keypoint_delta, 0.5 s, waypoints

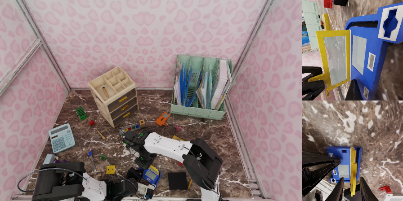R -28 839 285, 4 100 -3, 56 0 83, 31. L -58 886 258, 51 54 67, -30 84 -45, 0. Camera 912, -1 77 63, 100 1 0

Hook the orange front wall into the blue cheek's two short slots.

R499463503497501497501501505 L502498501500499500500499500
